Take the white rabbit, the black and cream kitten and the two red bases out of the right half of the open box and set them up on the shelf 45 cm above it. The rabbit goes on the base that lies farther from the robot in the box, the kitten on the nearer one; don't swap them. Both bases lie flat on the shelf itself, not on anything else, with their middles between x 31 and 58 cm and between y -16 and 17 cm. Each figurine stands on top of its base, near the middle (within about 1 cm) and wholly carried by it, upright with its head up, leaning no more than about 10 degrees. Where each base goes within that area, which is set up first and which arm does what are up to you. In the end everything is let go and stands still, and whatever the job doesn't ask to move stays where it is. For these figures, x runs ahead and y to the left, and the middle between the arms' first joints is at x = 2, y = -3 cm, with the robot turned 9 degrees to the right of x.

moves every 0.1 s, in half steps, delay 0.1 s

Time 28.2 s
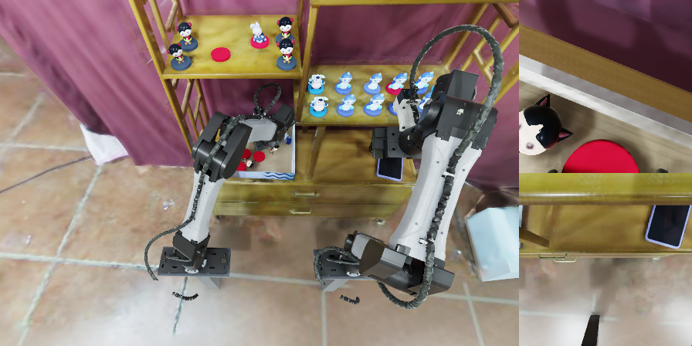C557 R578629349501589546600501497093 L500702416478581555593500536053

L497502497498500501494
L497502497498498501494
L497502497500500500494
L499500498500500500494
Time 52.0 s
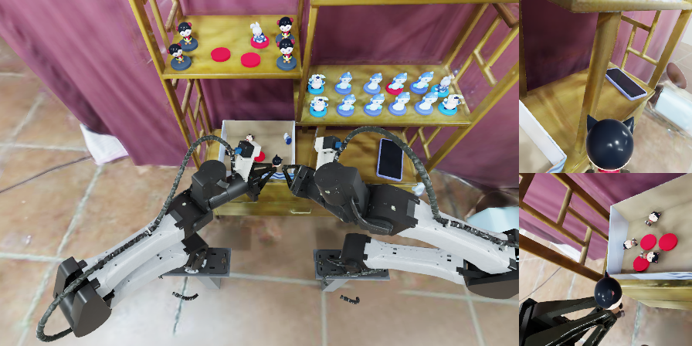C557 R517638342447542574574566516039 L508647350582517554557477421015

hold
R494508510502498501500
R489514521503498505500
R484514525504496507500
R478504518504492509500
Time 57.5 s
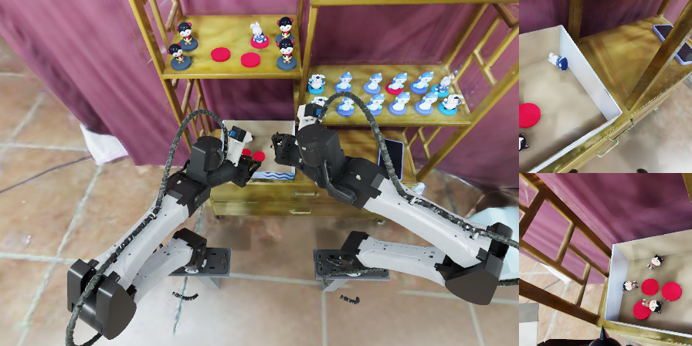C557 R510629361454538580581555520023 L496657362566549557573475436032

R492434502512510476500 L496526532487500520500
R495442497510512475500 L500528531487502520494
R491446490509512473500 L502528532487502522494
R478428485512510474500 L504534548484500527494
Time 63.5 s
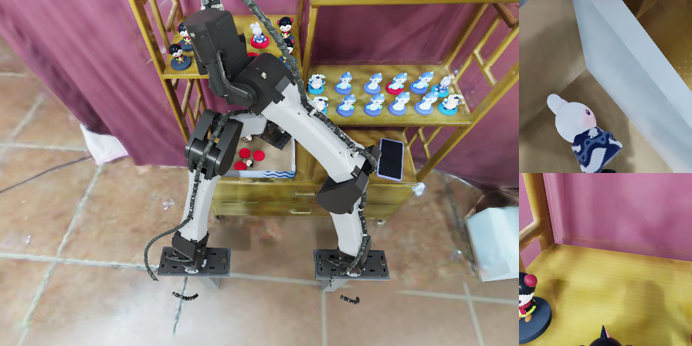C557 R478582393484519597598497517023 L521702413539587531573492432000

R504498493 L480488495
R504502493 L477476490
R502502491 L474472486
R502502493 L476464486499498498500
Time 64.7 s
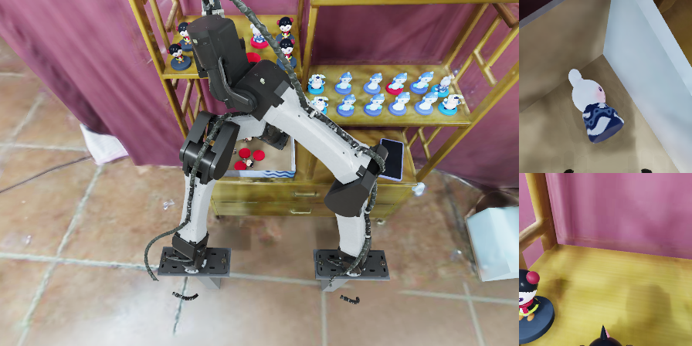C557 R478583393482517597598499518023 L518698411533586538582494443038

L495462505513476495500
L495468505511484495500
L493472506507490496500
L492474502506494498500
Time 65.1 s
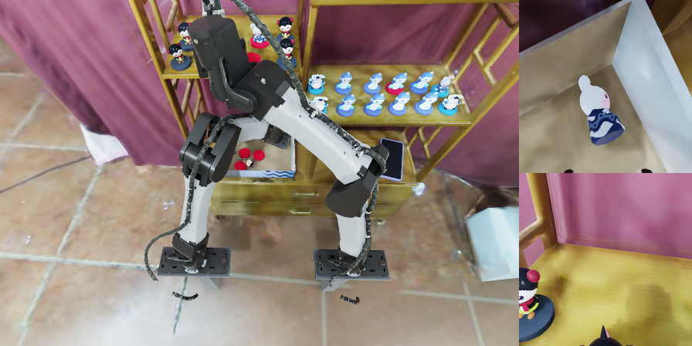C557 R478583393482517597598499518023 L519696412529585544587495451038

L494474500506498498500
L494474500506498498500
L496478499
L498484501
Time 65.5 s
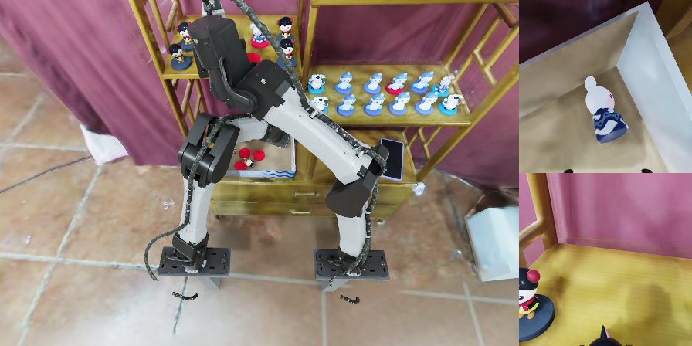C557 R478583393482517597598499519023 L518694412529584546588496453038

L500496500
L499504498
L499506498
hold
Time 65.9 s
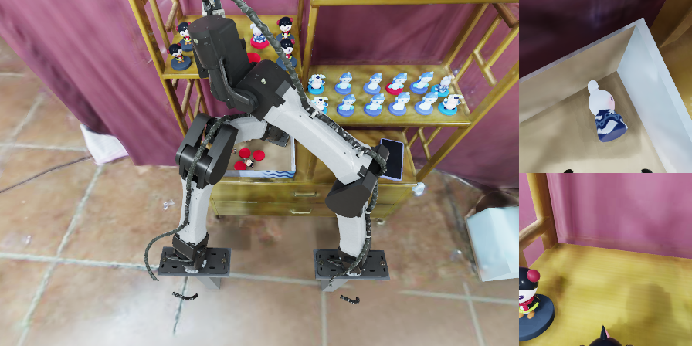C557 R478583393482517597598499519023 L518693412529583547588496453038

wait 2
L503508503498496492495
L506512509494492485495
L509518512491488480494
L516522514489486474500
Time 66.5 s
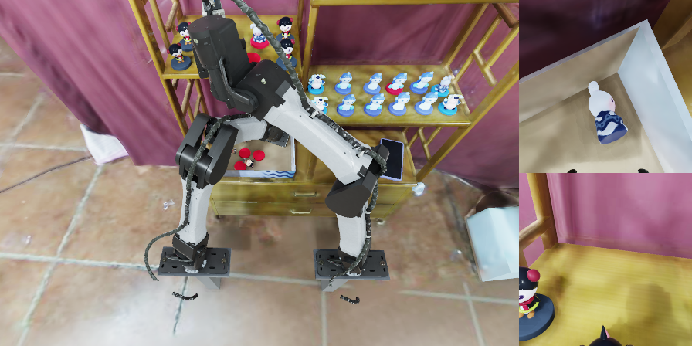C557 R478583393482517597598499519023 L518693412530582548589494455033

L513530517488486476500
L510538516489490482500
L510544514489494488500
L510542514492498494500
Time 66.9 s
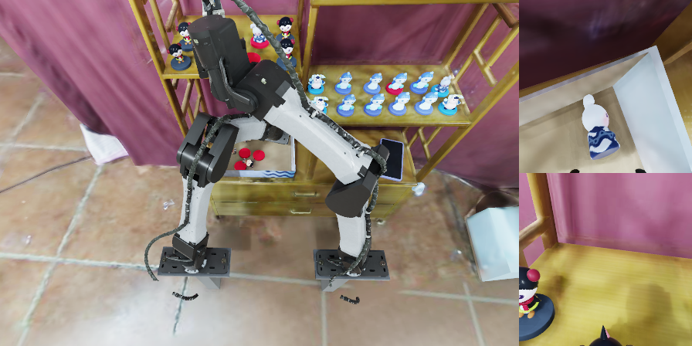C557 R478583393482517597598499519023 L520694414535580548591484461031

L510536516495498495500
L508526516
L511520518
L511518520
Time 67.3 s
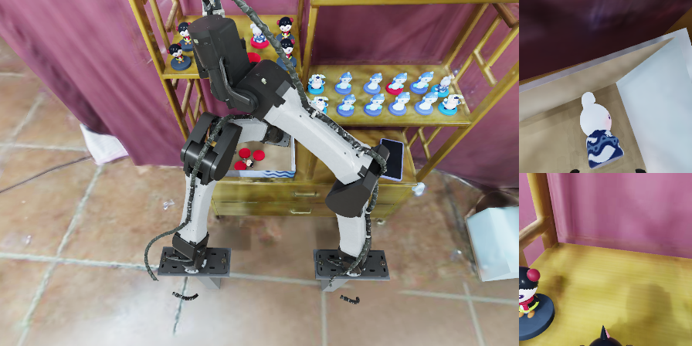C557 R478583393482517597598499519023 L521698414535581547591482463031

L514522521
L511524520
L510520516
L507516513
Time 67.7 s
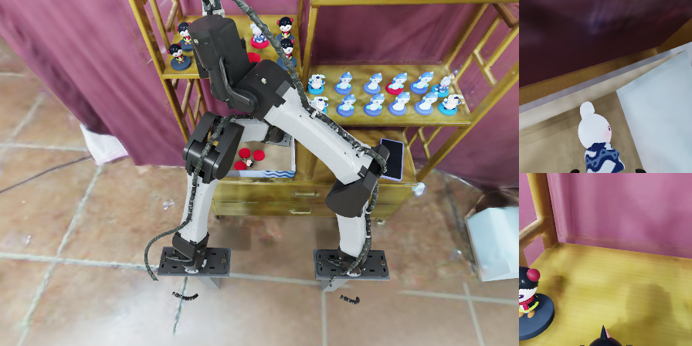C557 R478583393482517597598499519023 L521699416536581547591481463031

L507512513
L507510513
L507512511498502499495
L504512507498502499495
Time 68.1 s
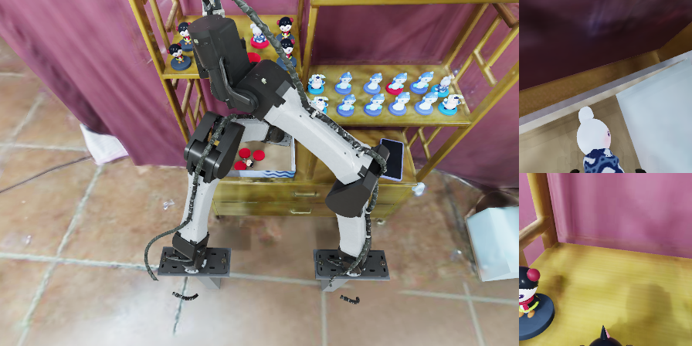C557 R478583393482517597598499519023 L522700416536580547591481463030

L501510504498502499494
L499504502498500499494
L499500502500500500494
L500500500500500500494
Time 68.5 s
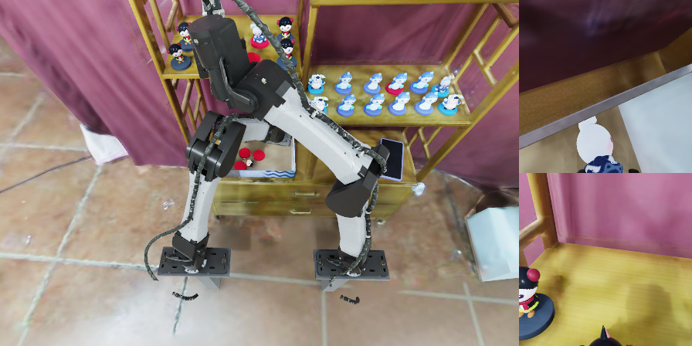C557 R478583393482517597598499519023 L522701417537581546591480463024

L500500500500500500495
L500500500500500500495
L500500500500500500507
hold
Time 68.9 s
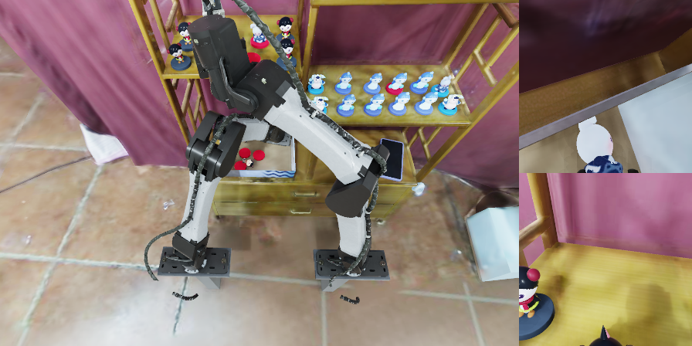C557 R478583393482517597598499519023 L523701417537581546591480463023

hold
hold
R500502500500500500519
R501500502500500500519
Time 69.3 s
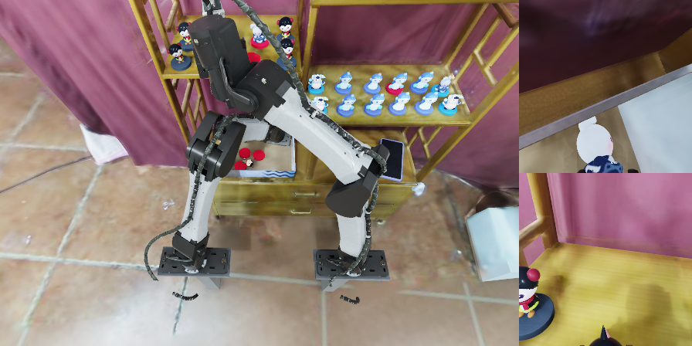C557 R478583393482517597598499519023 L523701417537581546591480463023

R499496502501500502512
R497490503503500505500
R496486501504500507500
R496486501504500507500
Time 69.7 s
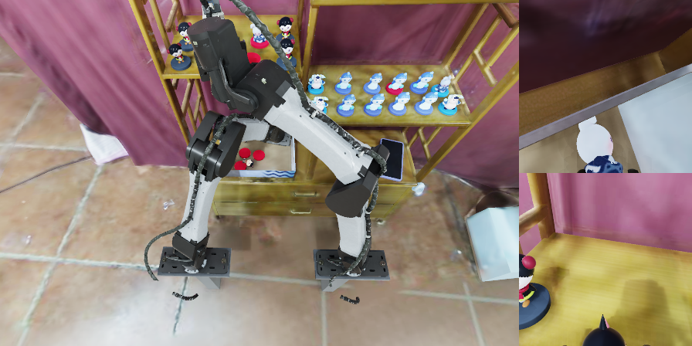C557 R478585392482520596598496519041 L523701417537581546591480463023

R498486499504500507500 L495490497
R498486494504500507500 L490480494
R501488487504500507500 L487470489
R504488483503500505500 L482462486
R507488478 L476448479
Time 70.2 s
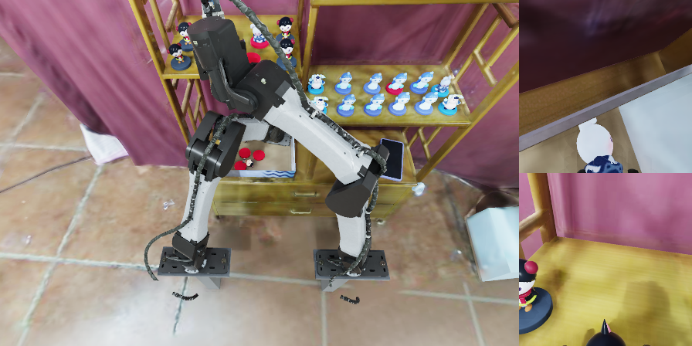C557 R478585392482519596598497519041 L522701417537581546590479463023

R513478472503502505500 L473436474
R520472466504504507500 L465428461506504500500
R524470465504504507500 L460428450508506500500
R526472458504504507500 L452434436512510499500
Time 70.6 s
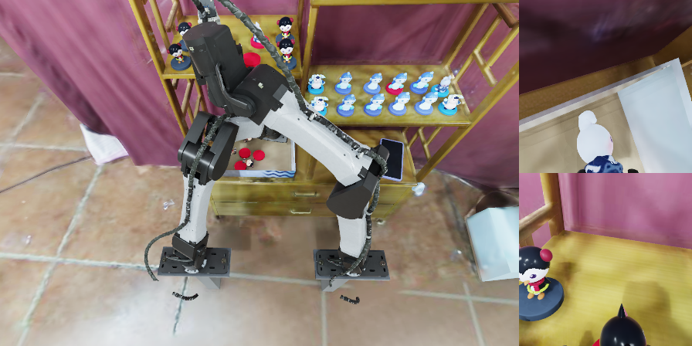C557 R476586390481519596598496520041 L519693415538580547591479463023

R527474454503504505500 L451434430517514495500
R525478462501504504500 L466450449515512496500
R535472452500502506500 L471448454521514494500
R547470440498502507500 L473448451527516493500
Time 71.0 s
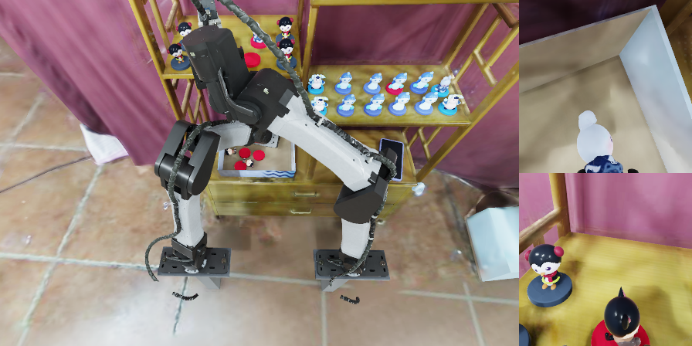C557 R477583384480518596598497521041 L511686406540577550589480459023

R553466433496500509500 L466454439525516493500
R568468427493496514500 L468440442530516490500
R579482430489494515500 L477430450536516489500
R583496429485492514500 L476432446538518488500
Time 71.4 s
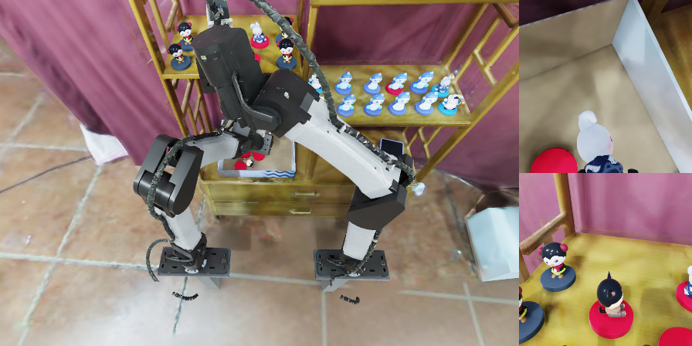C557 R483579375476518595597503524041 L506680397545571555586482452023

R557502448487492512500 L486448460530514490500
R547522451485492512500 L489448466530514490500
R543550452480490511500 L491446465530514490500
R545570443478488510500 L484442455532514490500
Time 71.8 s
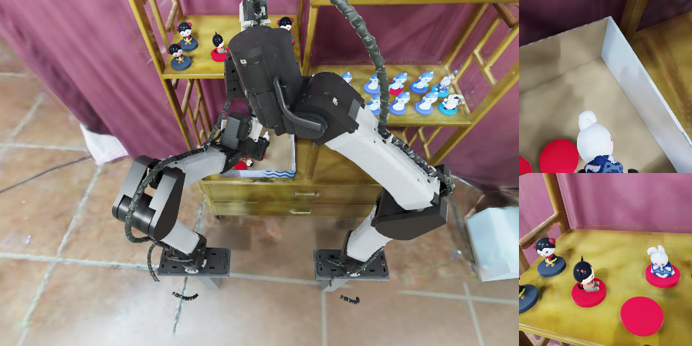C557 R493577367471521593596512527041 L503673391552560561582485445023

R540544455482492511500 L489448464529512491500
R543538458484492517500 L491446467530512490500
R543546460484492519500 L491450465530512490500
R548570454480490518500 L487446456532512488500
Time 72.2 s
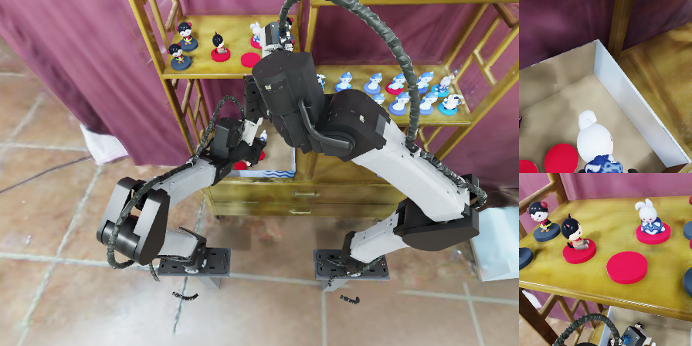C557 R499585360466528590594518530041 L500666386557550565579488440023

R536544464486492518500 L491452465527510491500
R532540465487492522500 L493450465529510491500
R530550465485492522500 L492454461530510490500
R533570460481490522500 L487456452532512490500
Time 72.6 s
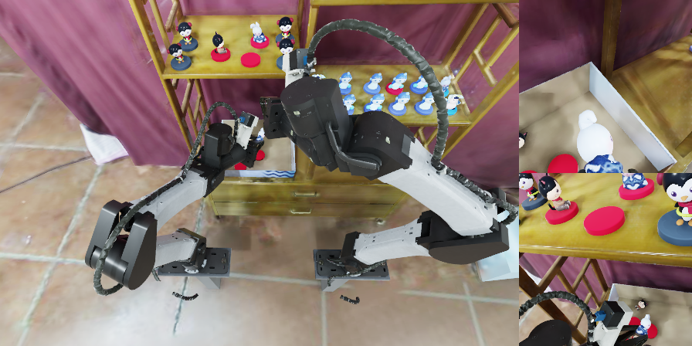C557 R507595354461532586591527532041 L498659381562538569576492436023

R525546471485494521500 L490460463527510491500
R516546473485496521500 L493458465529510492500
R506560476480498520500 L494460460531510492500
R505584472475496517500 L491460451533512491500
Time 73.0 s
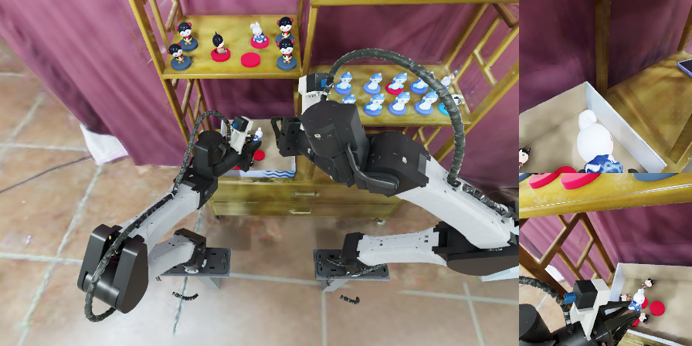C557 R511604350455536582588536532041 L497652376566526571574496433023

R504560476481496515500 L494466462527510493500
R494554479479500516500 L495458456533512493500
R483560484477502514500 L494456446540514494500
R484554488480502511500 L494468452534512495500
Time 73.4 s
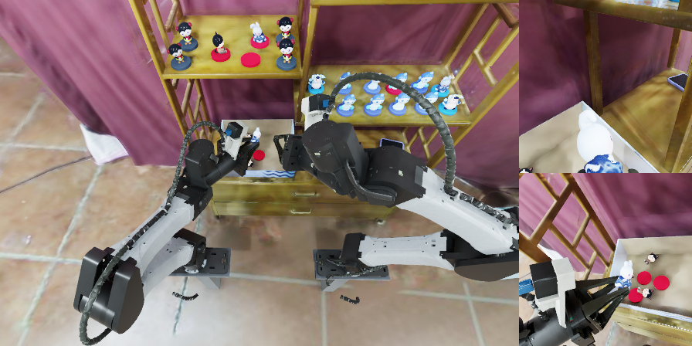C557 R512615346453542577585544529041 L495646371569514571571502430023

R492534492487502507500 L499456449540514496500
R495510495494502508500 L503456450541514498500
R497502497498502507500 L505470455533512500500
L510474458532512502500
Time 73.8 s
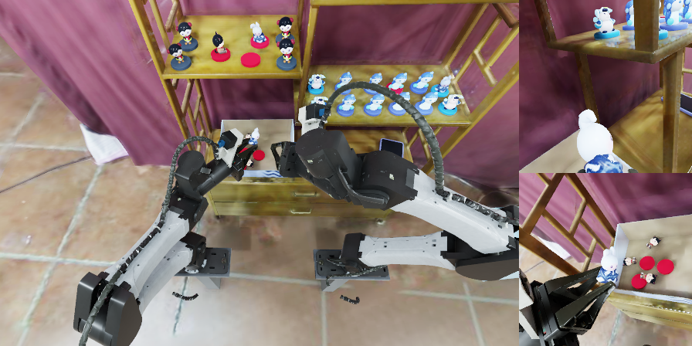C557 R511620345452546575585547525041 L494640365573500568568512428023

L512472460532510504500
L515480461530512505500
L511486464526510504500
L508494473519506503500
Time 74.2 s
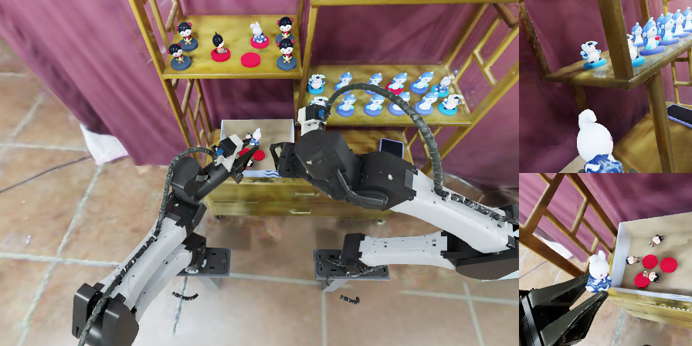C557 R510620345452546575584549524041 L496633359576490564564524427023

L508496475517506504500
L510498477516506504500
L511498479516504504500
L511496479516504504500
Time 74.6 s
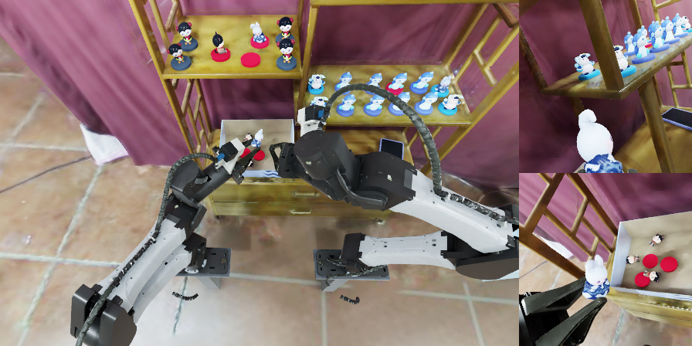C557 R510620345452546574584549524041 L497631357578487561562530427023

L509494479517504504500
L504494484515502502500
L501496487513500501500
L499498490508500500500
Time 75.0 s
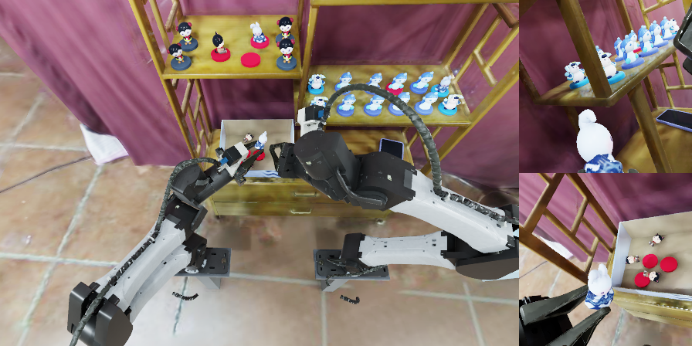C557 R510620345452546575584549524041 L499630355580486558559535427023

L497500490508500500500
L498500492506500498500
L498500492506500498500
L498504494
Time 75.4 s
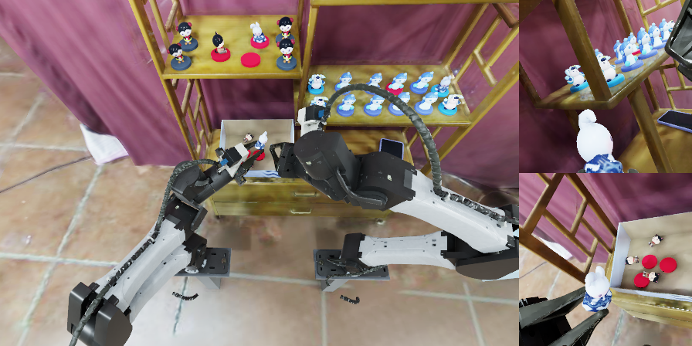C557 R510620345452546575584549524041 L499630354581484557558537428023

L499506496
L499504498
hold
hold
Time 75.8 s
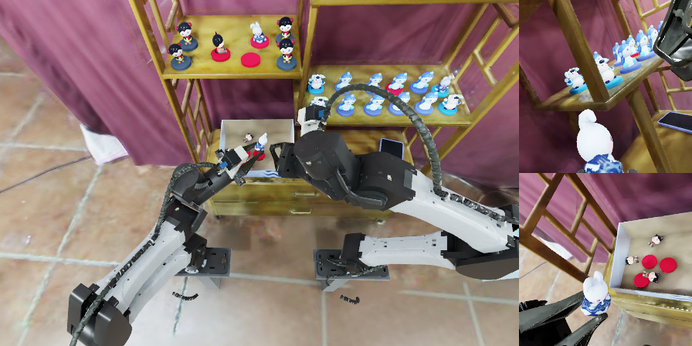C557 R510620345452546575584549524041 L499630353581483557558538428023

hold
hold
R485506514501506504500
R468512529500512508500
R472508526500510508500
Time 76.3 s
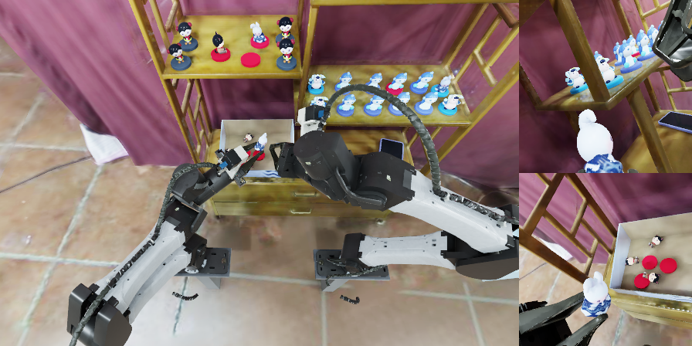C557 R510621346452545575584549523041 L499630353580483557559538428023

R472506528500510508500
R480500526501508510500
R487498528503508510500
R489498528502506508500
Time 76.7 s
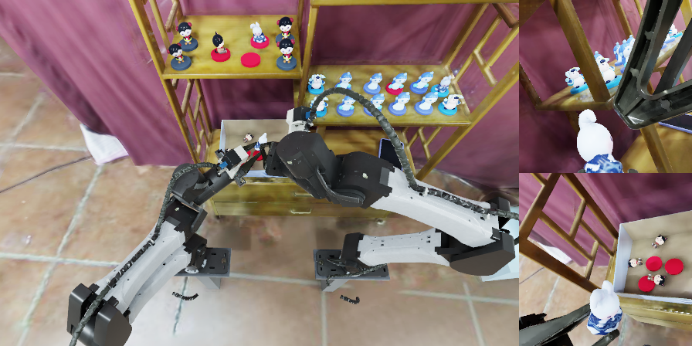C557 R505624349454545577584551520041 L499630353580483557559538428023

R488504526
R488504524
R490504517
R487504514
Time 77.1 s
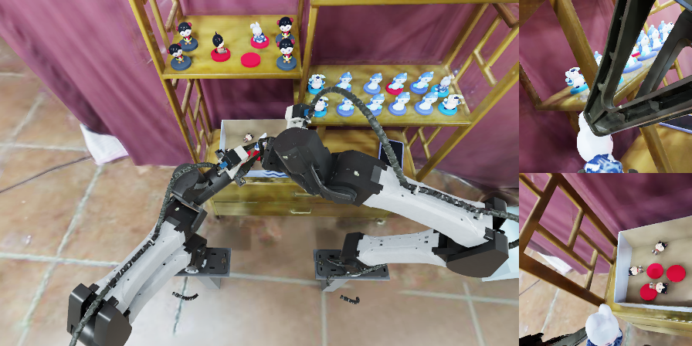C557 R504625353456544579583553517041 L499630353580483557559538428023

R487504514
R487506514
R488508516
R486508516
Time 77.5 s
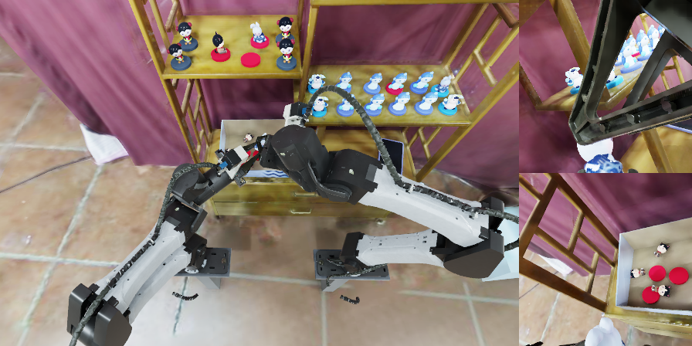C557 R503625354456543579583553517041 L499630353580483557559538428023

R488506516
R488504509
R491500506
R495500503
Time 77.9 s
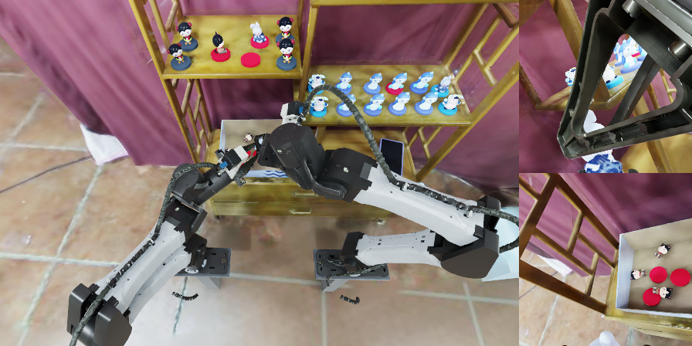C557 R502626356456543579583553517041 L499630353580483557559538428023

R495500503
R497502503499496498495
R497502503499496498495
R497500503499496498494
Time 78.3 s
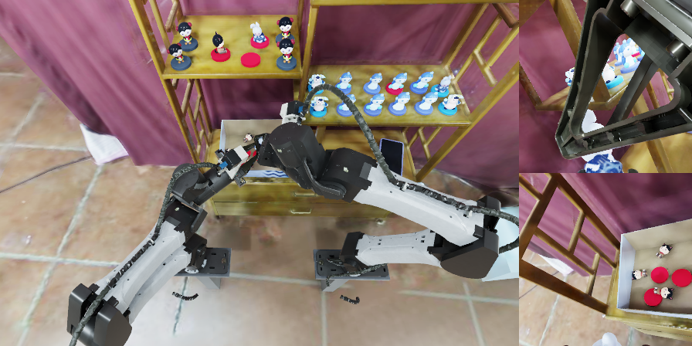C557 R502626356456543578583553517039 L499630353580483557559538428023

R496500501500498500494
R498498501500498500494
R498496501500500500494
R500498500500500500494
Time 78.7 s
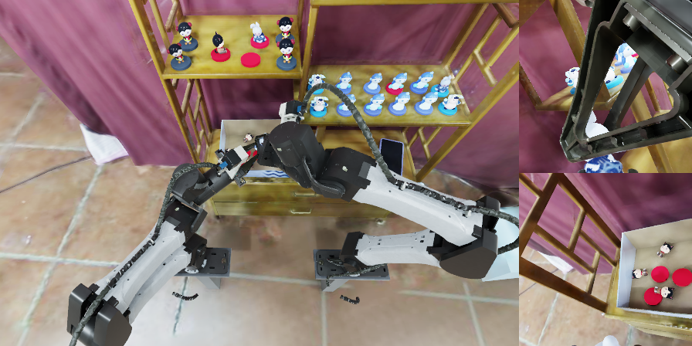C557 R501627357455544578583553518030 L499630353580483557559538428023

R500498500500500500494
R502496499501500502494
R502496499501502502494
R502496499501502502494
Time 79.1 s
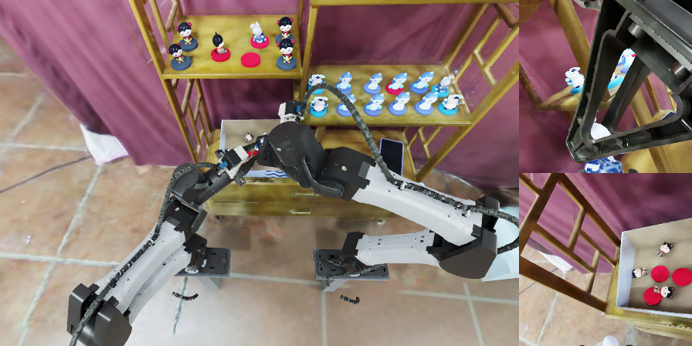C557 R501627357455544577583553518022 L499630354580483557559538428023

R502496499501500502494
R502496499501500502495
R502496499501500502495
R502496499501500502507
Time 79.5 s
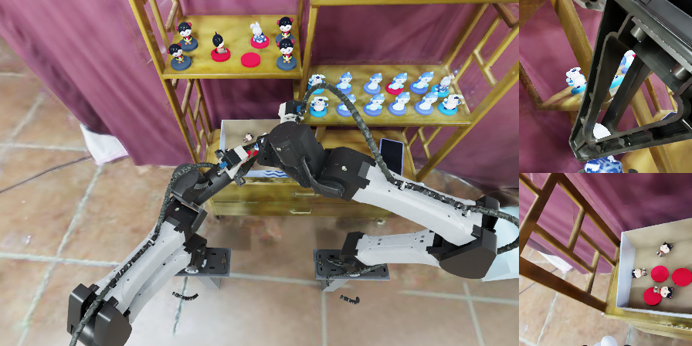C557 R501627357455544577583553518020 L499630354580483557559538429023

R502496499
R502496499
R502496499
R500496500
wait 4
L500502500500500500520
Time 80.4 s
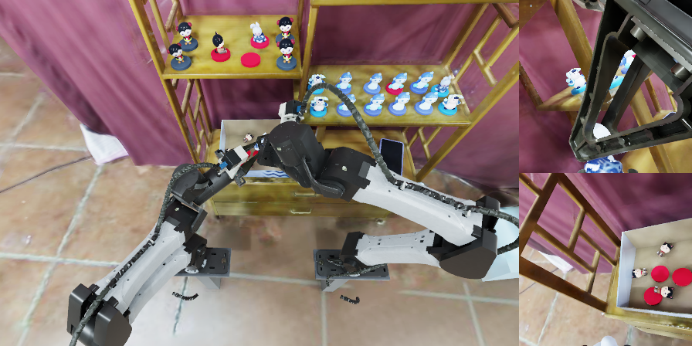C557 R501627357455544577583553518020 L499630353580483557559538429023

L500502500500500500520
L500502500500500500512
R498504501
R498506501
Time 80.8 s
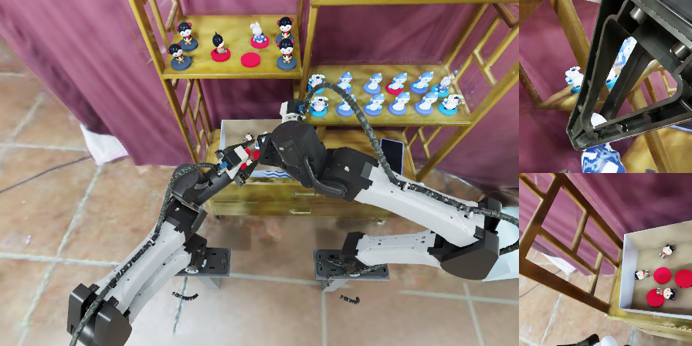C557 R501626356454543578582554519020 L499630354580483557559538429042

R498506501
R498506501 L490502492
R498506501 L479504485
R498506501 L467504476
R500504500 L462506475
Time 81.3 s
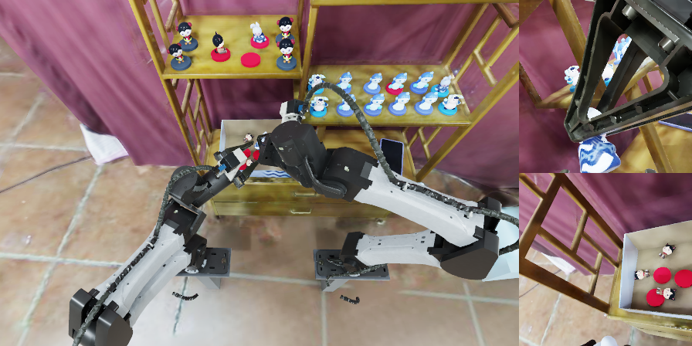C557 R501626357454543578582554519020 L497630352580482557559539429042

R513480501501500496500 L459514469
R525454502505498495500 L460522465492504502500
R526426504513494488500 L475520474490506503500
R521412501522490482500 L494518483488508501500
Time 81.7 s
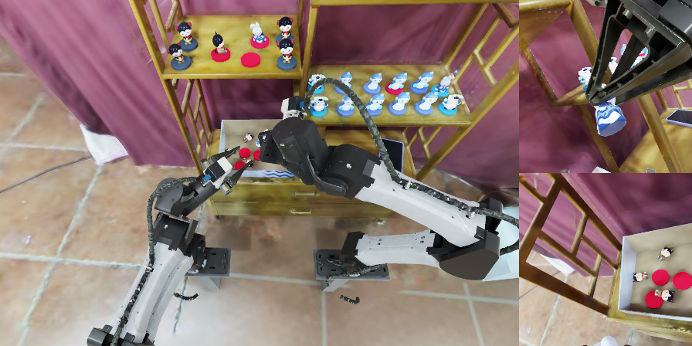C557 R502622357455542578583553519020 L489630348578480559561541433042

R514432496521488478500 L506518492488510501500
R508438498524488471500 L505510495492506500500
R506438500526488466500 L501504496
R506448500523490469500 L501502498
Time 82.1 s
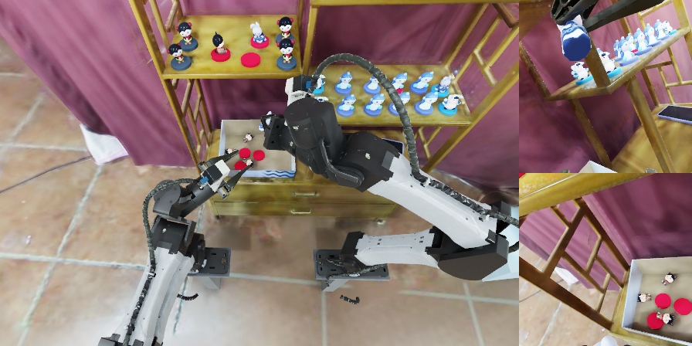C557 R504608358453536581584546529020 L489632346580483557559539429042

R508436500527490470500
R509432502529490468500
R505444503525492471500 L498496499
R504438507527492470500 L498494499
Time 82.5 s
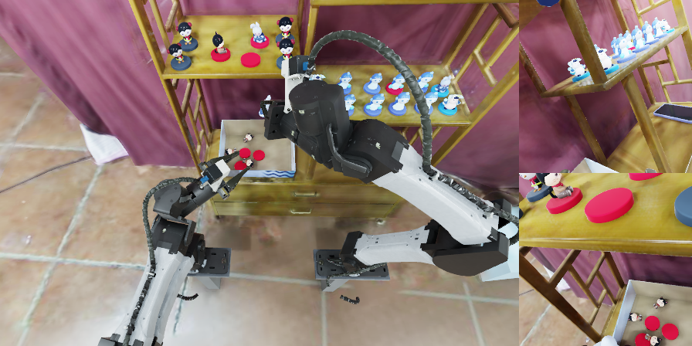C557 R504597358452530583586533538020 L489633346581484557558538428042

R503440512528492466500 L498494499
R503448510524492471500
R504454515524494471500
R505464517520494472500
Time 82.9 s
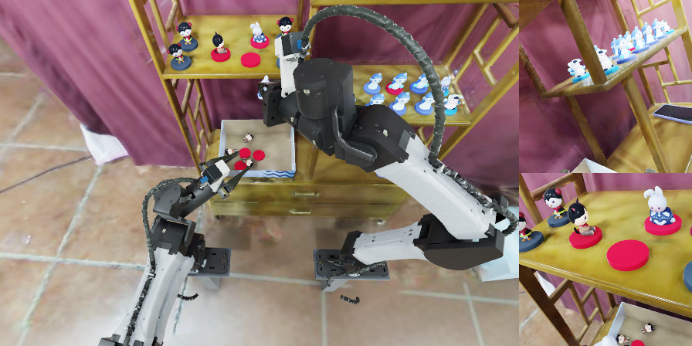C557 R503587360452524584587518545020 L489633346581484557558538428042

R499464521520494474500
R496468517517494477500
R496482507512494482500
R498484507509494487500
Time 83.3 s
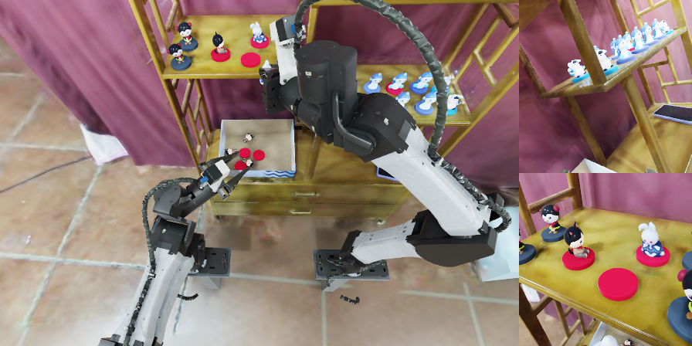C557 R503581364454521586589505546020 L489633346581484556558538428042

R498488509507494488500
R499484513508496490500
R497484511508494490500
R496488509508494490500
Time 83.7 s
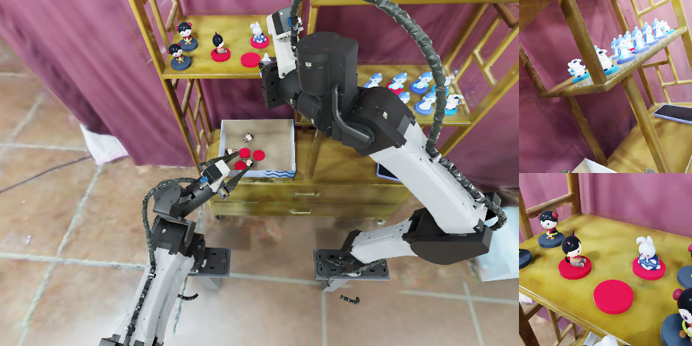C557 R503579366454520587588499547020 L489633346581484557558538428042

R496486509508494490500
R495486505508496492500
R497488503507496494500
R498492499503496497500
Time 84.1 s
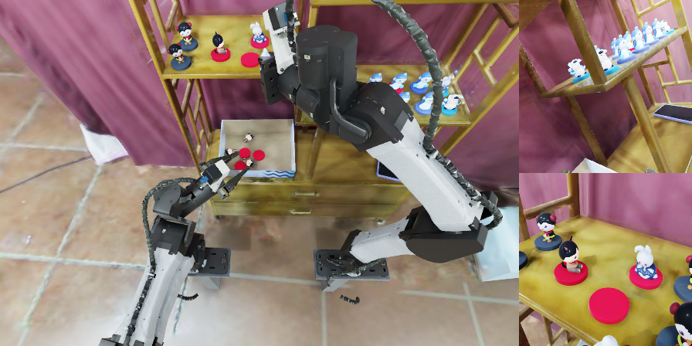C557 R503578368454520587588494547020 L489633346581484557558538428042

R498492499
R498492499
R498492499
R498494499
